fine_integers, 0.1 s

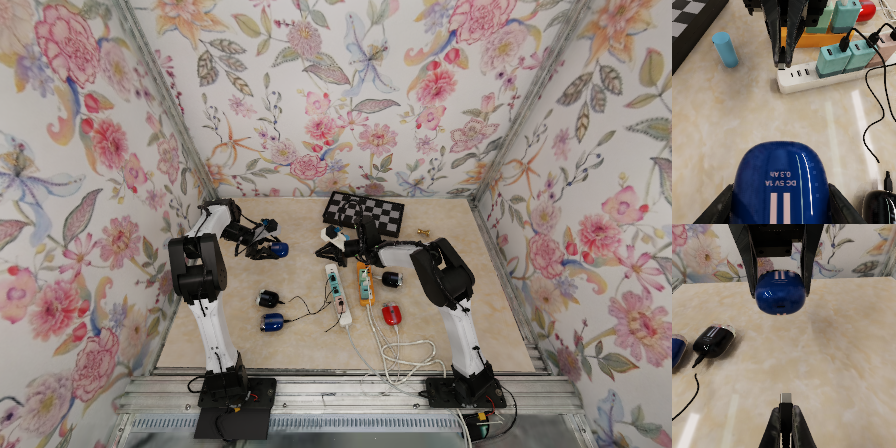R 393 95 106, 3 96 -29, 100 -5 -4, 8. L 393 237 129, 0 -78 -63, -100 0 1, 57. Camera -137 34 890, 64 1 -77, 0 -100 -1
39301,9529,10559,-14750,-13696,-10505,790,39335,23654,12859,16937,-16875,7994,5692

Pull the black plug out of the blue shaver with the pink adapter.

38567,9335,12118,-14435,-13800,-10650,0,38917,23547,12803,16893,-17081,7686,4668
